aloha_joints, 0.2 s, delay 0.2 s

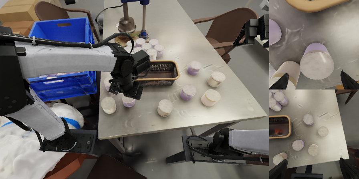R joints -13 77 98 -84 -7 -11, 274 -344 313, 47 1 -88, 0 -100 -1, 92. L joints -52 97 69 -58 -5 -39, 204 67 81, 11 1 -99, -22 -98 -3, 91. Camera -80 -1 562, 55 6 -83, 6 -100 -3
[-0.902, 1.701, 1.200, -1.018, -0.083, -0.674, 0.99, -0.231, 1.349, 1.715, -1.470, -0.114, -0.199, 1.00]

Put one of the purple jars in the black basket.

[-0.900, 1.715, 1.136, -0.953, -0.081, -0.681, 1.00, -0.231, 1.349, 1.715, -1.470, -0.114, -0.199, 1.00]
